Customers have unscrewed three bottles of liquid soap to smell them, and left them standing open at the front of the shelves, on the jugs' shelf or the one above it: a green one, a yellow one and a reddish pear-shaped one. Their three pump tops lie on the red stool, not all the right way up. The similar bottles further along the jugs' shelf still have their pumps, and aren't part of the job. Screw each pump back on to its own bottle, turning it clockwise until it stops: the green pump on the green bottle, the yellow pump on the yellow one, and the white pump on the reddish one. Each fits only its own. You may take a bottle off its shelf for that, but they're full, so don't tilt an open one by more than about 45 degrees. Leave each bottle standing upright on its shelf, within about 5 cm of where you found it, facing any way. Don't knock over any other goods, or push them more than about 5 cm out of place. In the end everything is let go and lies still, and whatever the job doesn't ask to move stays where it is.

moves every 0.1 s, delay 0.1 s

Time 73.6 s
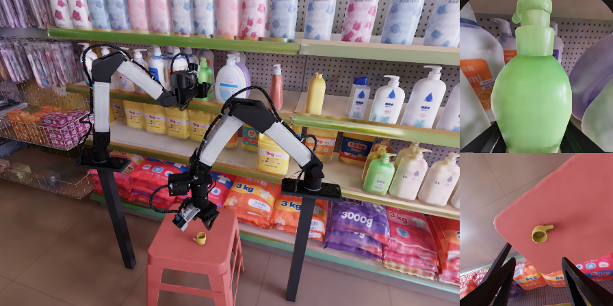C530 R476685432500600501424499565070 L469597570544501590590499456063

L502498498500501500522
L500497498
L495497489498500503500
L490495481498500503500
L482495464498499503500
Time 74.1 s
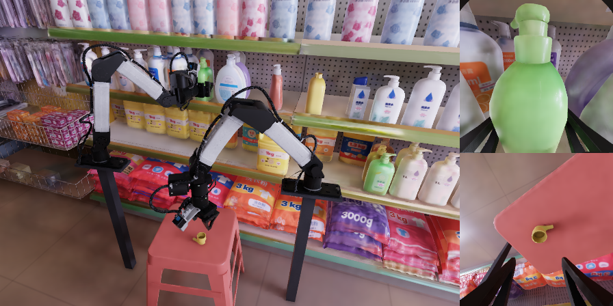C530 R476685432500600501424499565070 L469595568546499589589497454085

L474498452498498504500
L470502450498497504500
L468505455498495505500
L471506467498493505500
L474506475498493505500
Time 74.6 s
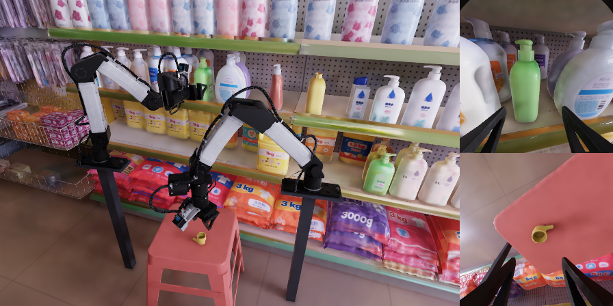C530 R476685432500600501424499565070 L464592549551497586586495449085

L479507487498493506500
L482509494498493507500
L486509499498494507500
L488511500499495507500
L490511500499496507500
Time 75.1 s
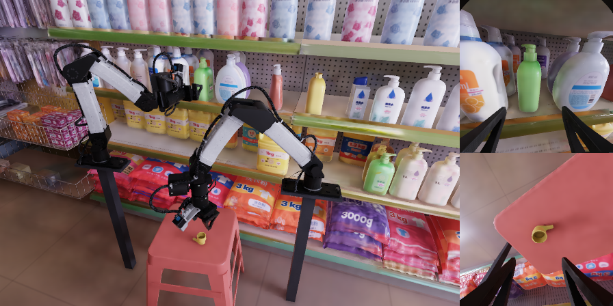C530 R476685432500600501424499565070 L460590543549497587587494451085

L491510500499496507500
L492508500499496506500
L492508500499496506500
L493508500499497506500
L495507500499498505500
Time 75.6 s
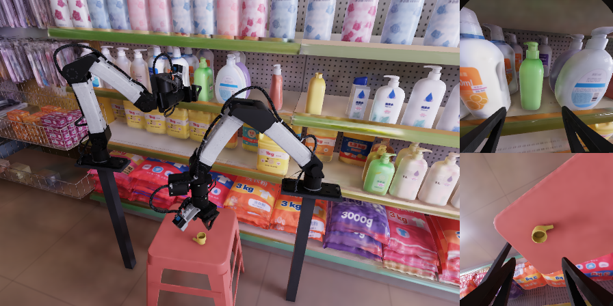C530 R476685432500600501424499565070 L458592543547498588588495453085

L497505500499499504500
L499504500
L500502500
hold
hold
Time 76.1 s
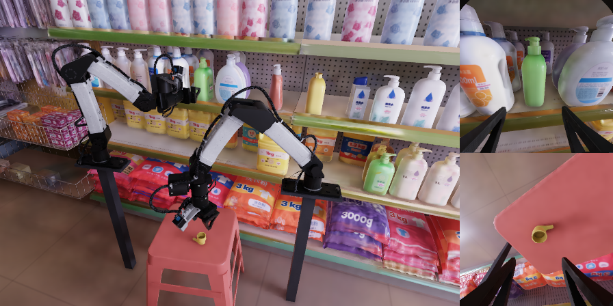C530 R476685432500600501424499565070 L457593543546501589589500454085

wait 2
R499504500
R497509499500502500500
R496520499
R493528498500503500500
R489531497499503502500
